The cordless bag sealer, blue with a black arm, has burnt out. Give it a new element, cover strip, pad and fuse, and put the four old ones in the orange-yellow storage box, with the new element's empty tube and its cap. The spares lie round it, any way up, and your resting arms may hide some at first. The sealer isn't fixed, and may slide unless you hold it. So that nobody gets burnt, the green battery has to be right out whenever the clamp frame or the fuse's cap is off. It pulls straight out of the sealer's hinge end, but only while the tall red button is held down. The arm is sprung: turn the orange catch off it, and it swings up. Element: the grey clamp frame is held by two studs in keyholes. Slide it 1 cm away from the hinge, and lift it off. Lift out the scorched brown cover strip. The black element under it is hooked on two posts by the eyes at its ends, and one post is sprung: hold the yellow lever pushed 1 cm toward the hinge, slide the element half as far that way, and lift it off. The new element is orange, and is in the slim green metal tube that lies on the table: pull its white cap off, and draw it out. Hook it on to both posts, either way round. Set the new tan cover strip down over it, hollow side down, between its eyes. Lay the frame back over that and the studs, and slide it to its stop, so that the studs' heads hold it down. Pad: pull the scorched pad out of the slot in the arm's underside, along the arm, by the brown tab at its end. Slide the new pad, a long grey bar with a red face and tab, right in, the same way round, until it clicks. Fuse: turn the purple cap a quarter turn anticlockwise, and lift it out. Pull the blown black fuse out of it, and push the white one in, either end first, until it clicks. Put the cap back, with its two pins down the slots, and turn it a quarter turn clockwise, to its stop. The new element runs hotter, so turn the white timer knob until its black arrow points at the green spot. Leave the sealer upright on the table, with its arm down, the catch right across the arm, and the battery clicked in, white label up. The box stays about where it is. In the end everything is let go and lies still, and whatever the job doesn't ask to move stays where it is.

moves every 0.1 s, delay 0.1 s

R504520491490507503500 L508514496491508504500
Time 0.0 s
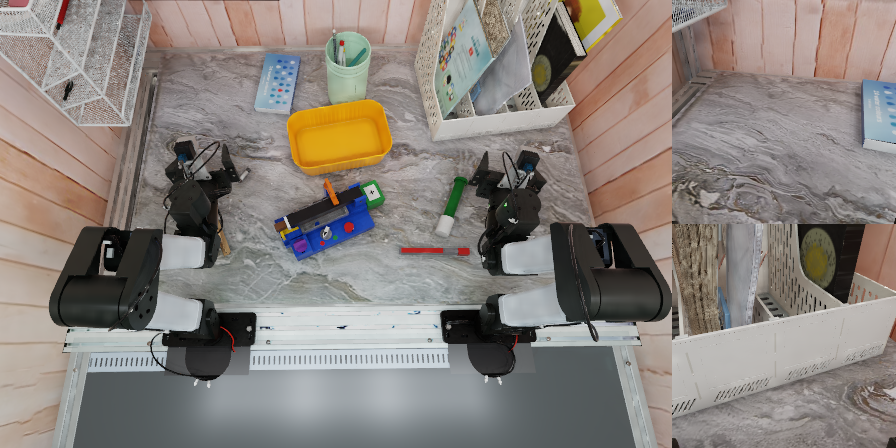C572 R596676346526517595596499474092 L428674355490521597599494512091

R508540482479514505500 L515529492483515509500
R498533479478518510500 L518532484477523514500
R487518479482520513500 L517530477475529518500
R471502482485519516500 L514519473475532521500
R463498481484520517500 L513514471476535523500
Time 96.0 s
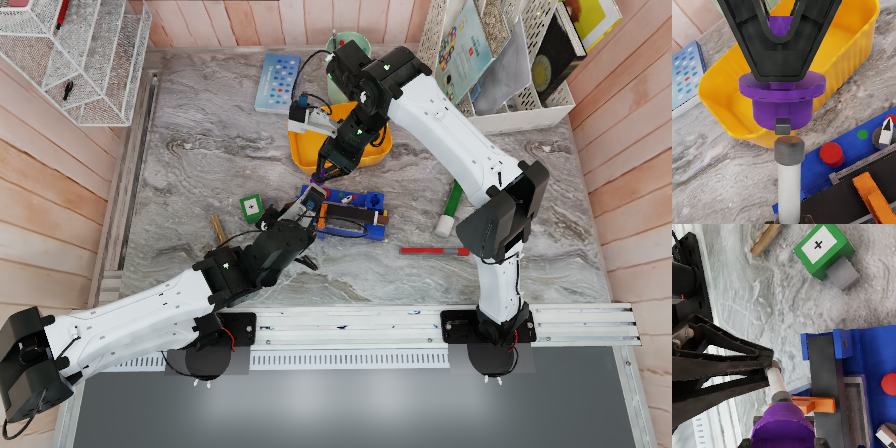C572 R493652327444576467523553582028 L485667319527554580581533450011

L501499501500500499490
L501497504501500498490
L501497503
L501498503
hold
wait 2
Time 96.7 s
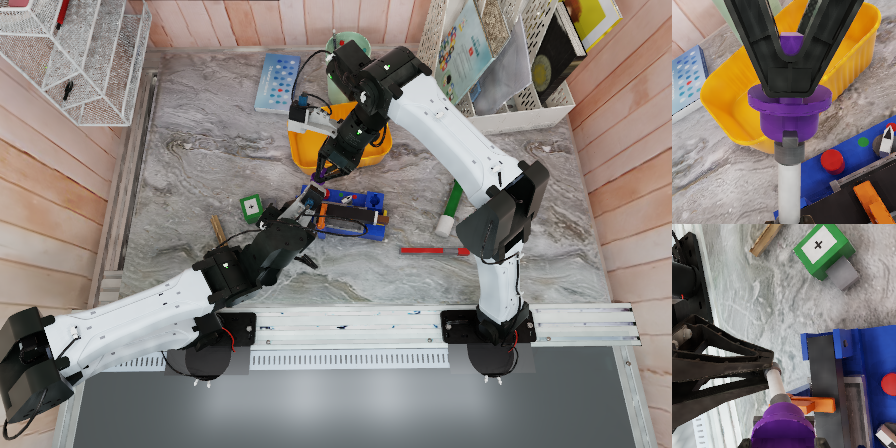C572 R493652327444576467523553582028 L486666320528552581581531451011

hold
hold
L501502499
L501502499
L501502499
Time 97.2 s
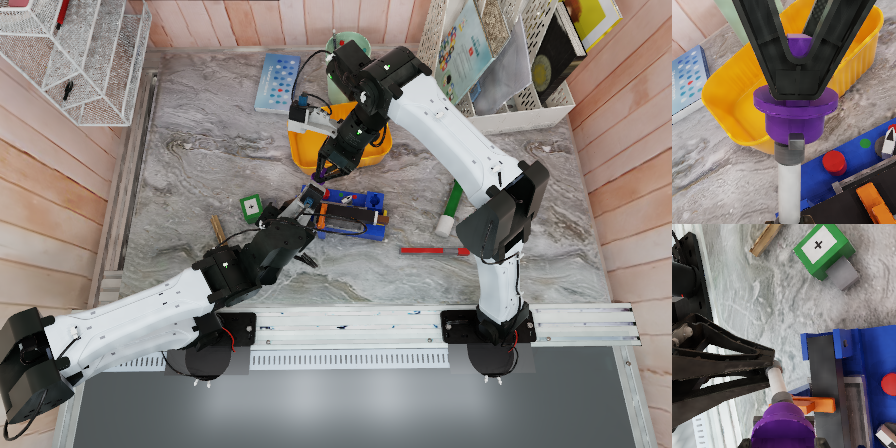C572 R493652327444576467523553582028 L486666320528552581582531451011

hold
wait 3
L500500501
hold
L500499502
L501498502
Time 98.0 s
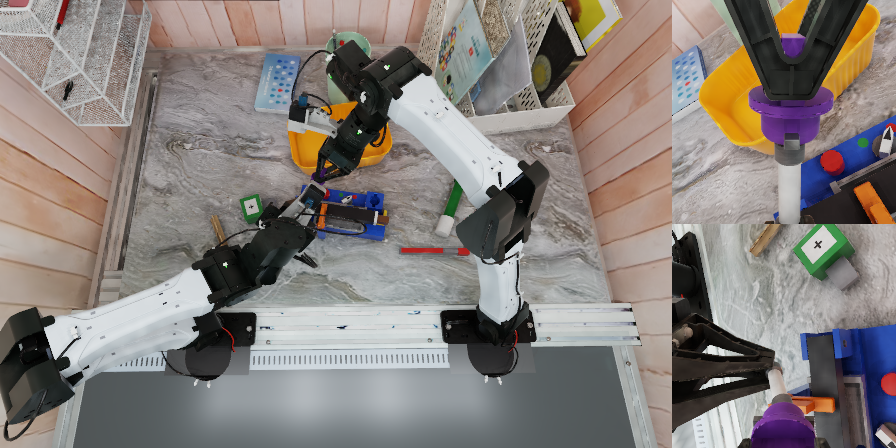C572 R494652327444576467523553582028 L486666320529552580581531451011

L502497502
L503496502
L502496501
L501497499
L500497498
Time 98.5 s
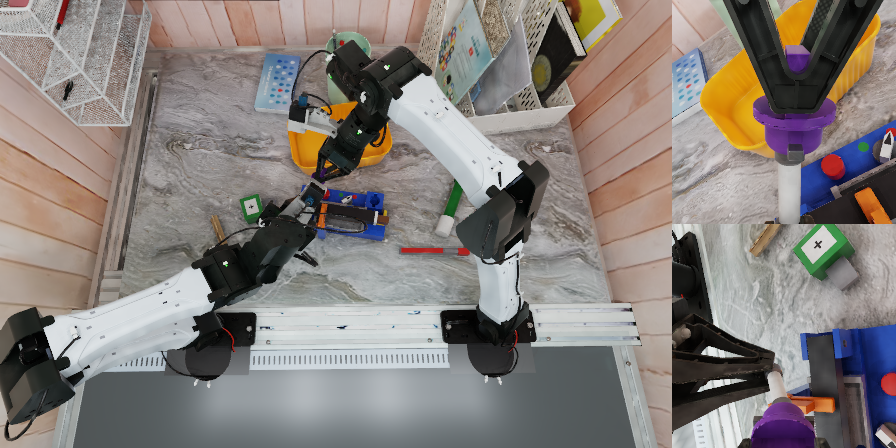C572 R494652327444576467523553582028 L486665321529552580581531451011

L500497497
L501494497500500500490
L502492498501500499490
L502492500503500498490
L503492501504500497490
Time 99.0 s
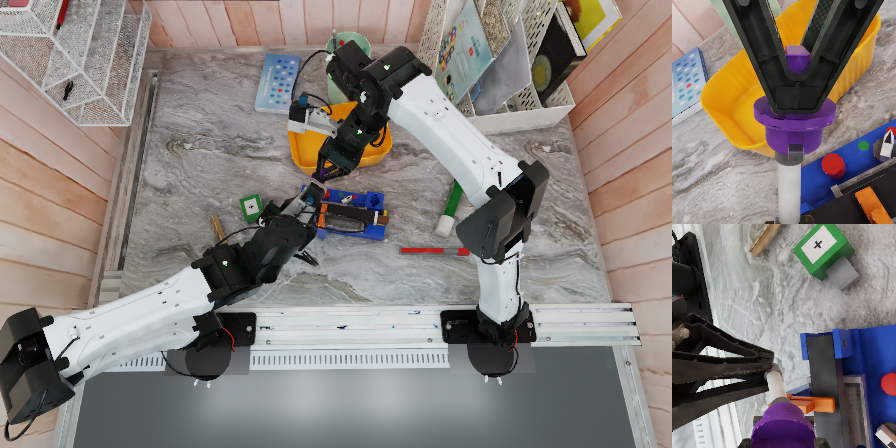C572 R494652327444576467523553582028 L486665321529552580581531451011

L505489504506501495490
L506487506508501493490
L507486507510502492490
L508485506511503490490
L507488506511503491490
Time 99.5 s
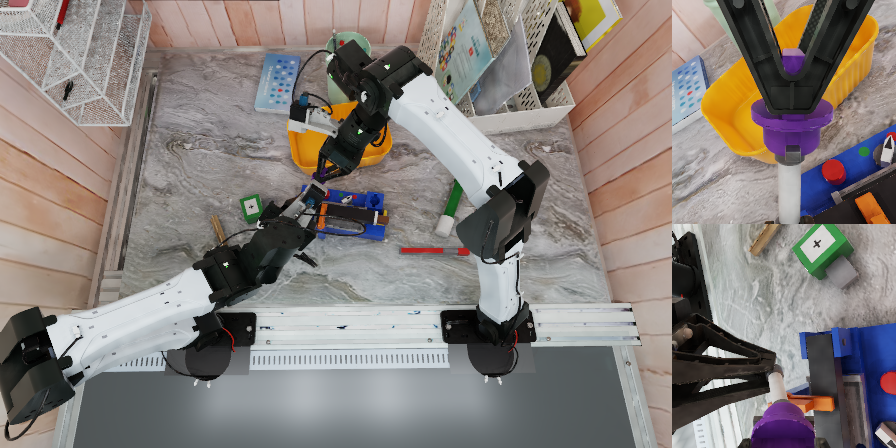C572 R494652327444576467524553582028 L487665321532547582581533451011

L506490505509503492490
L505491504508503493490
L506489504507503493490
L507487504507503493490
L508488505507503494490
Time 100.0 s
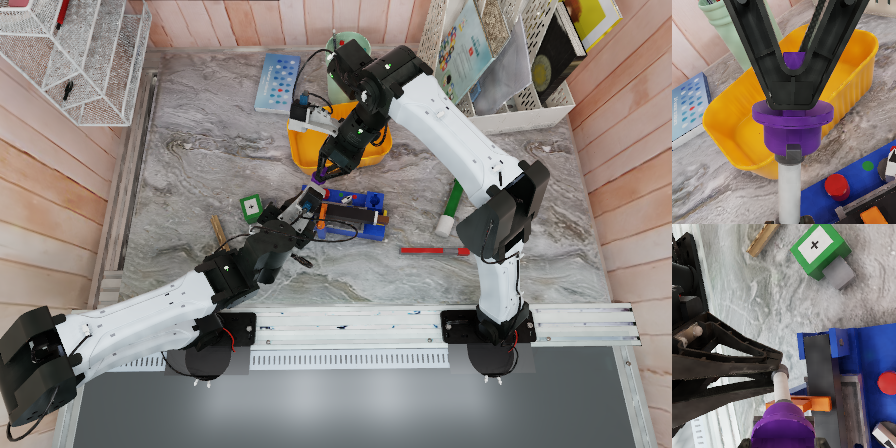C572 R494652327444576467524552582028 L487665322534542584580533451011

L509489505506503494490
L508489504506503494490
R499499498 L508488502505502494490
R498499497 L507488502504502494490
R498499498 L507488502504502494490
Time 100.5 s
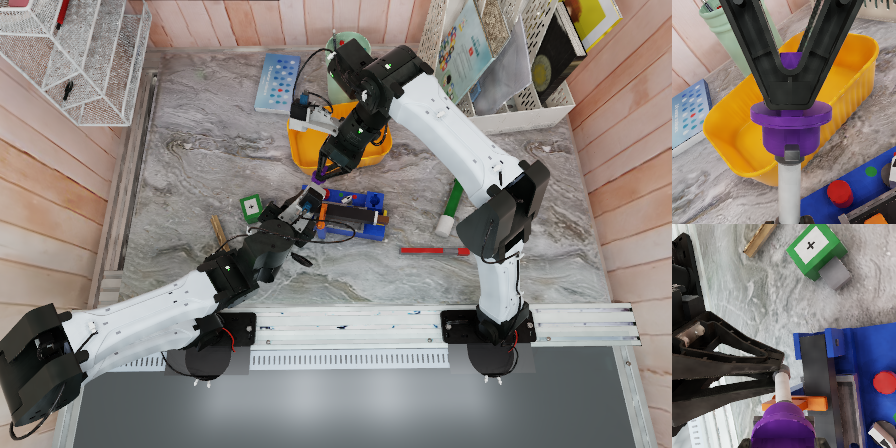C572 R494652328444577468524552582028 L487666323535540585580534450011

R498499498 L507488501504502494490
R498499498 L507488501504502494490
R498499498 L506488501503501494490
L503493501502501497490
L502496500
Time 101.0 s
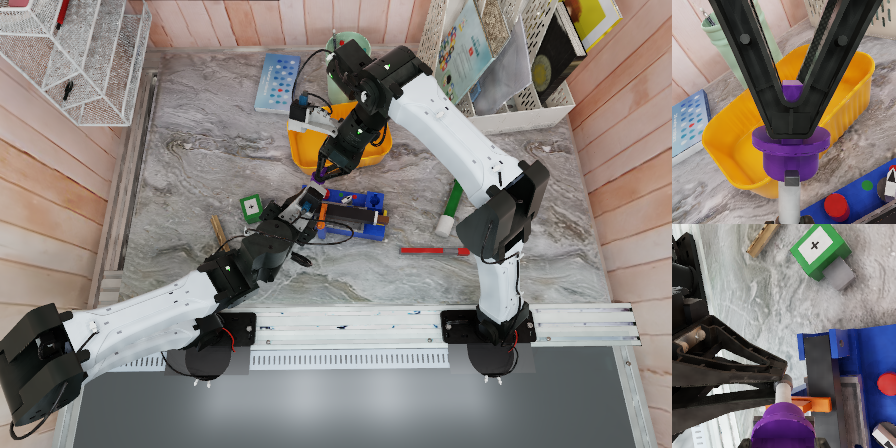C572 R494652327444576467523552582028 L489664324538536585580532450011

L502496500
L502496500
L502497500
L501497500
L501498500
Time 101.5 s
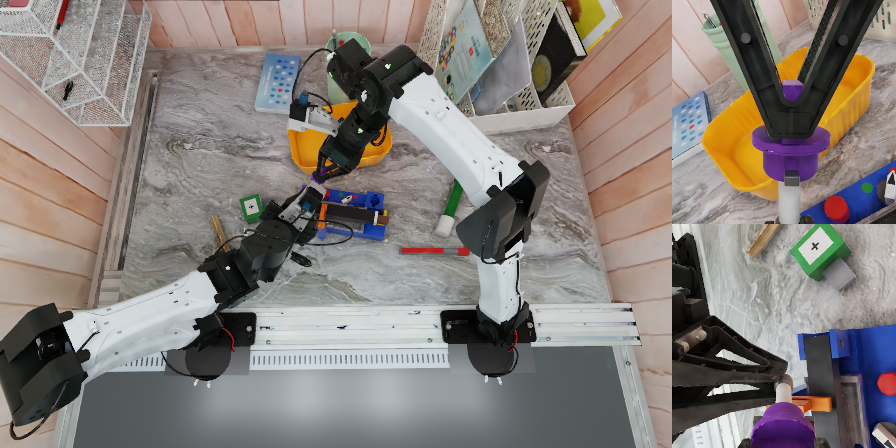C572 R494651327444576468523552582028 L489663324538536585581532450011

L501498500
L501498500
L501498501
L500498501
L501498500
L501498500
L501497500
L499500499
L497503498
L498503498500500499517
L498502498500500500517
L497502499499499500514
R503496502 L493513498496498506500
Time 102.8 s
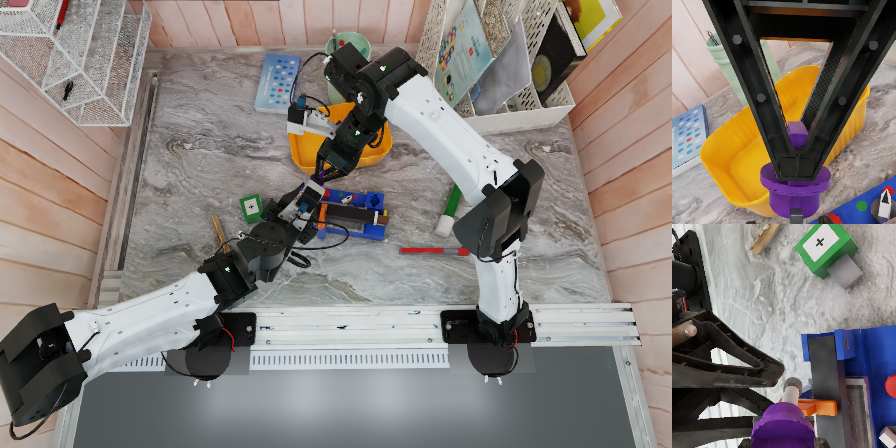C572 R492653326445576465523554581028 L491659324543528586582528450027

R505494503 L491520498494497508500
R505494503 L490523497494497510500
R505494503 L489535490491501513500
R504495502 L488548482488505517500
R516502508511499494490 L486559473483515523500
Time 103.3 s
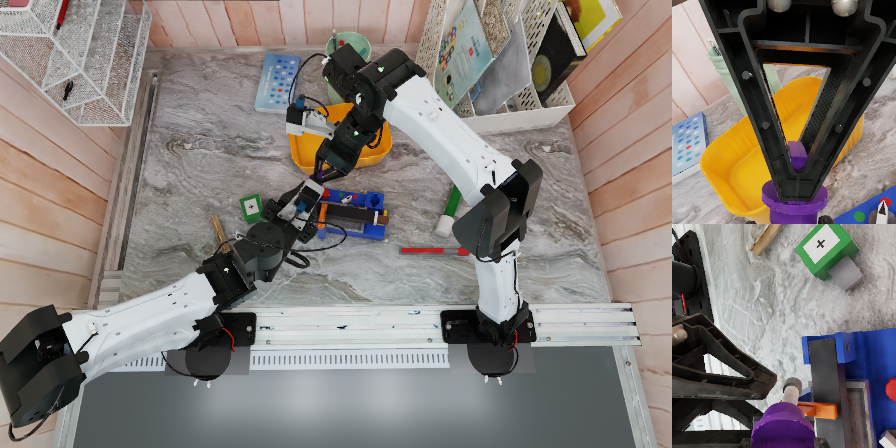C572 R492653326445576465523554581028 L490659323543528586582528449027

R528508515519498486490 L485569466479524530500
R544511520528495479490 L484552474477530532500
R554510522534493475490 L482536484476532532500
R558513520535490471490 L479525487474534529500
R557515519535489469490 L479519483473538525500
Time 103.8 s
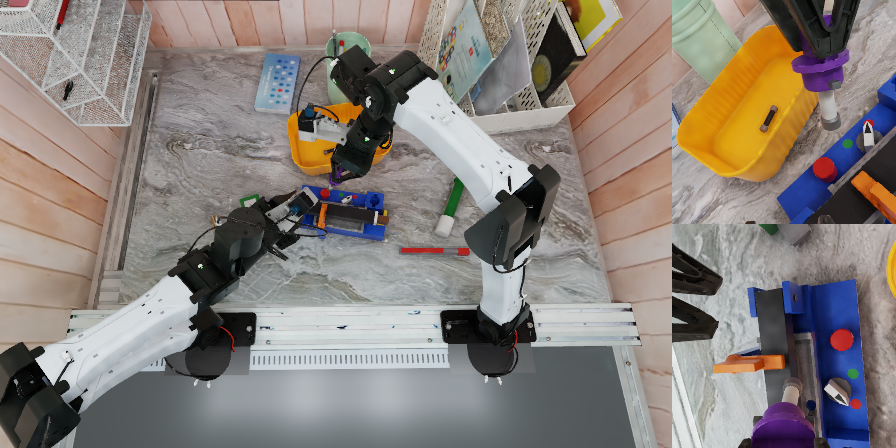C572 R506657329466592484527526593027 L483663322552551569559537428027

R548521512529487471490 L468533475467538523500
R540527502522487473490 L459542468463538521500
R528534498510491480490 L453542469461533516500
R521539499502497485490 L452535470460530510500
R512526504501500492490 L461526475464525503500
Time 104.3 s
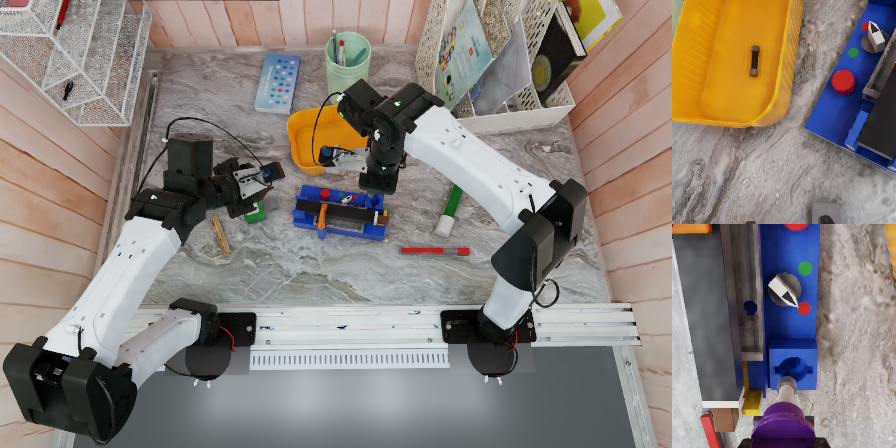C572 R521669327496600498518502598027 L461669330550581532525522406027

R506515506502500495490 L469520479467521499500
R502507506502499497490 L483515474473516497500
R502505505502499497490 L492511472477512496500
R503506504501499497490 L500507467480508495500
R503506503501499497490 L504505468482505495500
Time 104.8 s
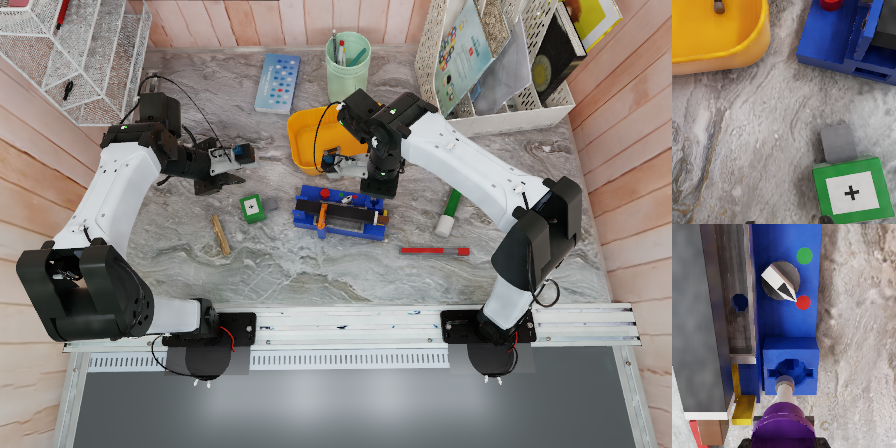C572 R521671327497600500518501598027 L452672333549586514512509401027

R503505502500500497490 L506505469483503495500
R503505501 L506504471484502495500
R502505500 L506504473485501495500
R501503500 L506504474485501495500
L505504475486501495500
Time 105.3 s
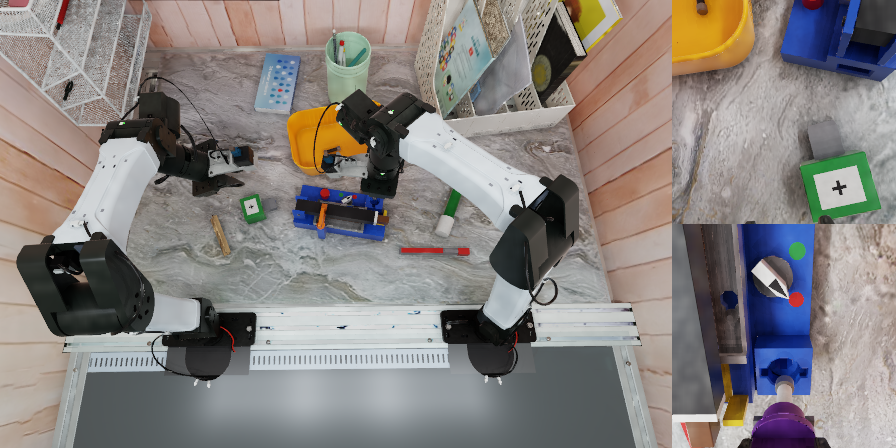C572 R521672328499600500518500598027 L452673330551586508509504401027

L504503478487500496500
L502501481490500498500
L502500485492500499500
L501500489495500499500
L500500494497500500500
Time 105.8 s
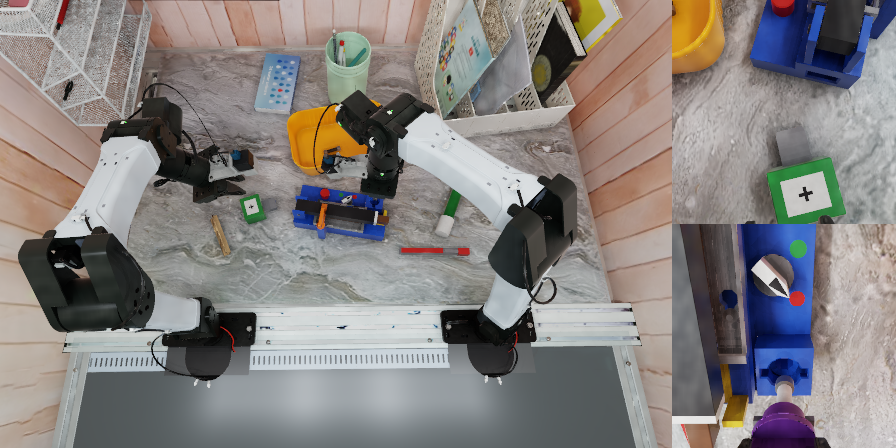C572 R522672328499600500518500598028 L453673326553585501509495400027

L500500497
hold
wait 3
R496500501
R494502501
R494502501
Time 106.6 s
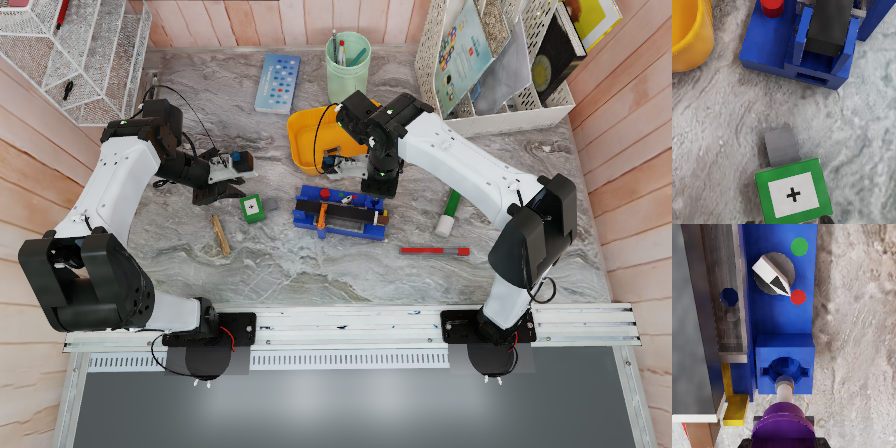C572 R521673328500600499518501598028 L453673325554584499509494401027

R496501501
R496506502
R495510503502500502490
R495511503
R499514501
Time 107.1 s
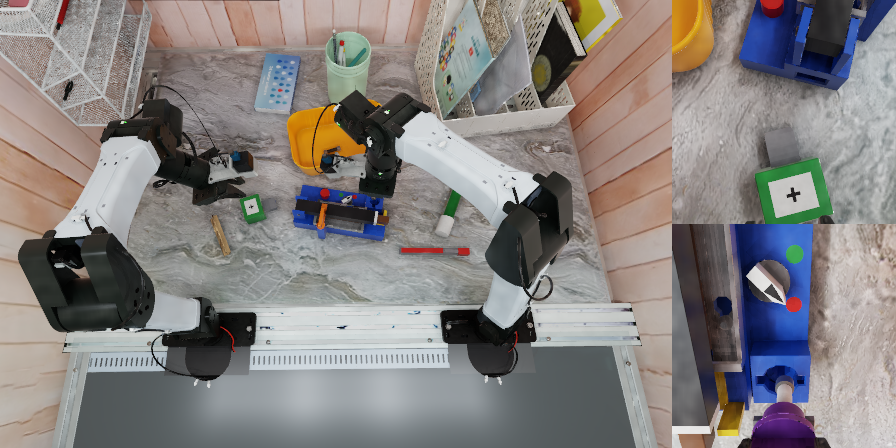C572 R521674329499600500518500598028 L453673325554584500509494401027

R501513500
R503513500
R502509500
R501507500501500501490
R501507499
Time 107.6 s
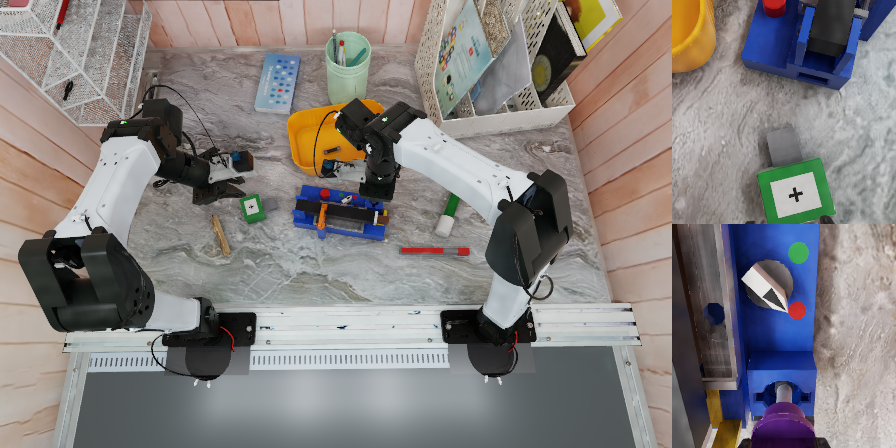C572 R521678329500600500518500598028 L453673325554584500509494401027

R501508498500499500490
R501508498
R500505499
R500504499
R501504498
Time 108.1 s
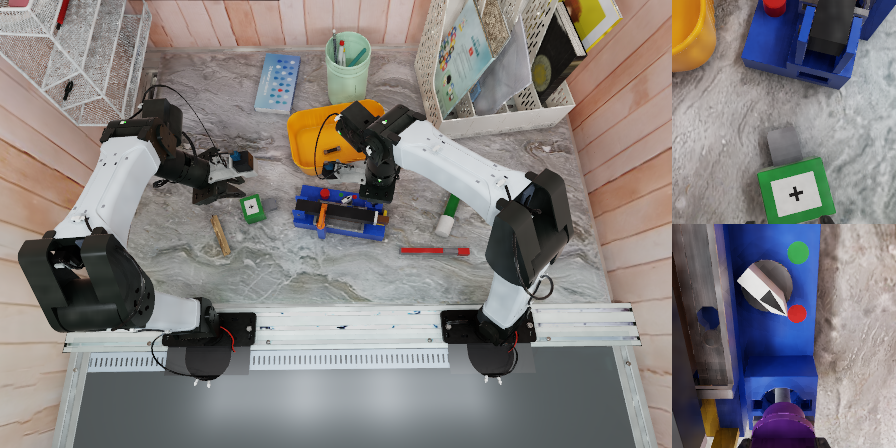C572 R521680329500600500518500598028 L453673325553585500509495401027

R501504498
R501503498
hold
R499498500
R499498500
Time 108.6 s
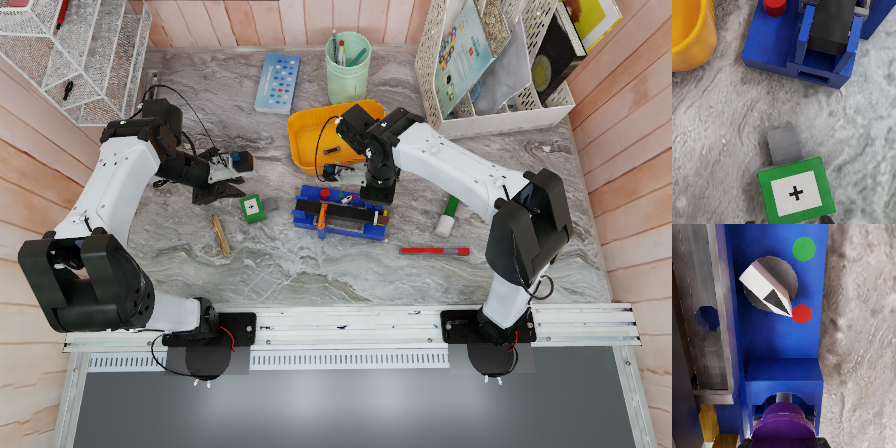C572 R522681328500600499517501598028 L453673325553585500509495401027

R500498500
R500498500
R500498500
R500498500
R500498500
R500498500
R500498500
R501500500
R501502499
R501502499
hold
R500500501
R499502501
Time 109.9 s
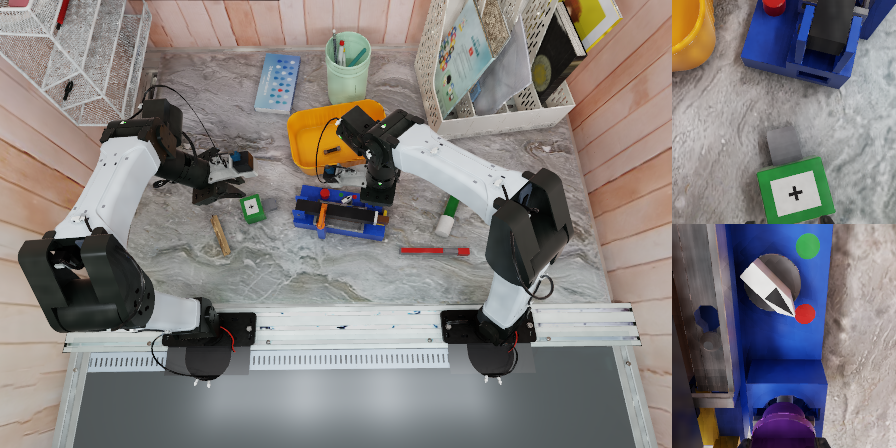C572 R522682328500600499517501598028 L453673325553585500509495401027

R500503501
R499503501
R499504501
R500505501
R500506500
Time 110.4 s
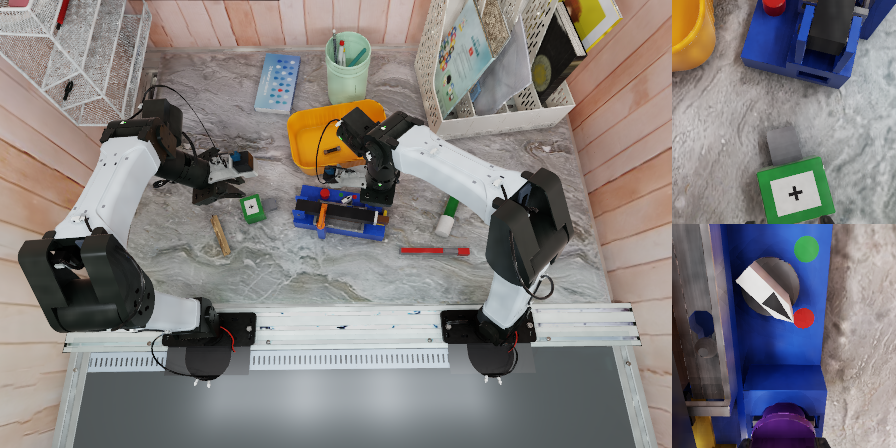C572 R522684328500600499517501598028 L453673325553585500509495401027

R500506500
R499504500
R499503500
hold
hold
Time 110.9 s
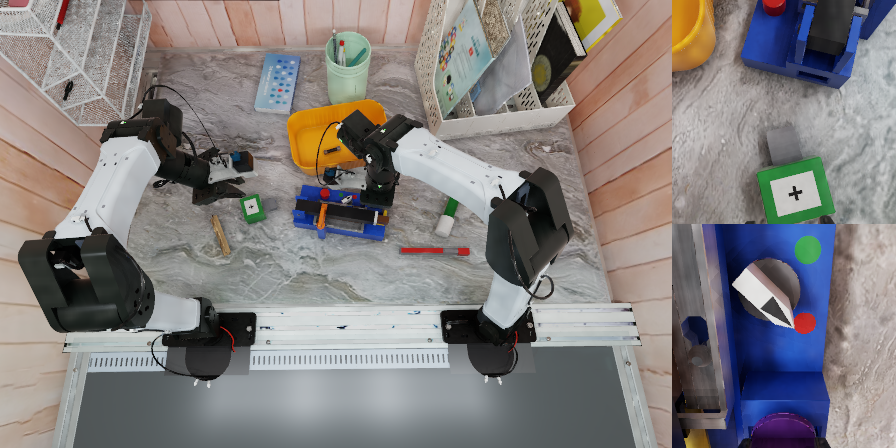C572 R522685328500600500517500599028 L453673325553585500509495401027

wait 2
R500502500500502500490
R499503501500504500490
R500503501500514500490
R500502501500523500490
R500502501500534500490
R500501502500542501490
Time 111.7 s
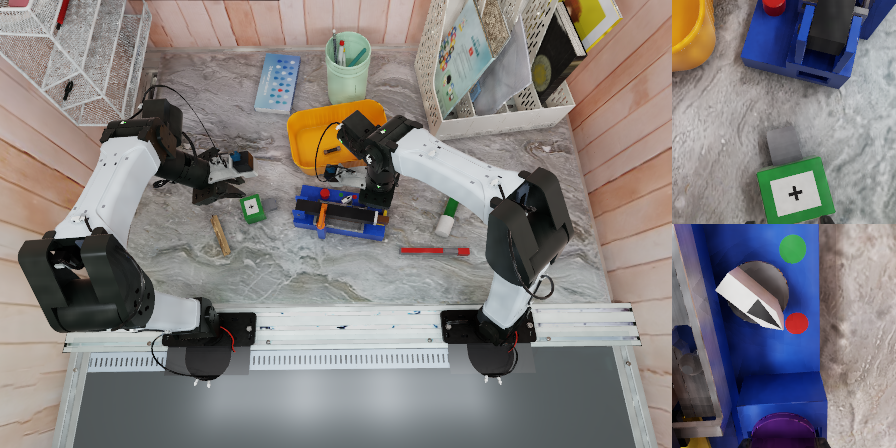C572 R522686328500600500532500595028 L453673325553585500509495401027

R500501502500548501490
R500501502500552501490
R500501502500553501490
R500501502500554501490
R500501502500555500490
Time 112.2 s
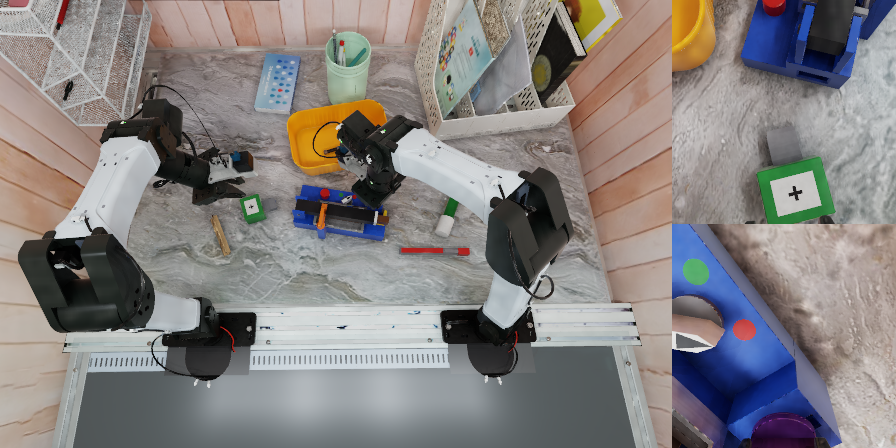C572 R523686328499600500578501562028 L453673325553585500509495401027

R501501502500555500490
R501501502500554500490
R501501502500553500490
R501501502500546500490
R501501501500540500490
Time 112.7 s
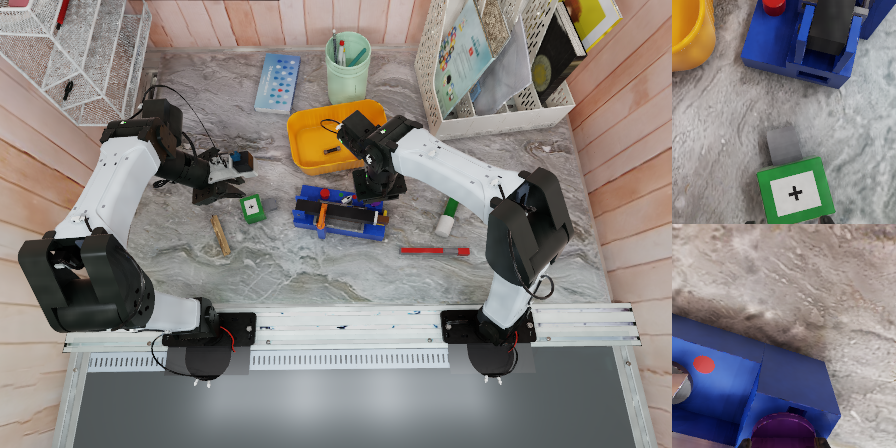C572 R523686328498600501600502506028 L453673325553585500509495401027

R501501501500530500490
R501501501500523500490
R501501501500515499490
R501501501500509499490
R500501501500506499515
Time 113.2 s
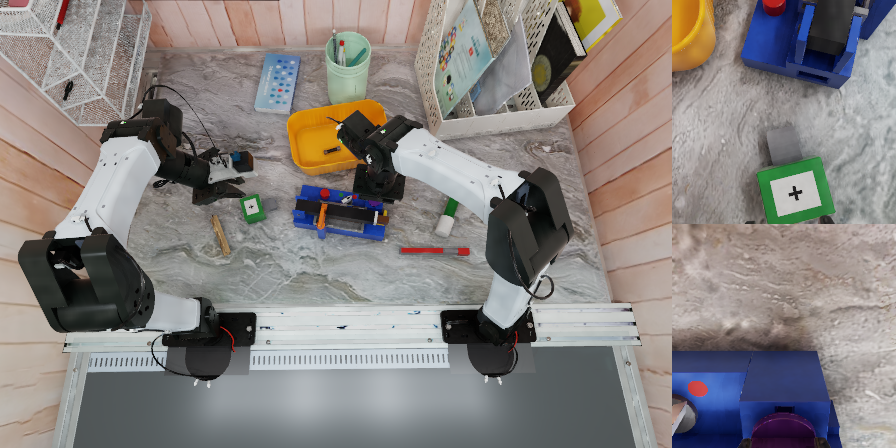C572 R523686328498600501598502480028 L453673325553585500509495401027

R501501501500504499515
R501501501500503499511
hold
hold
hold
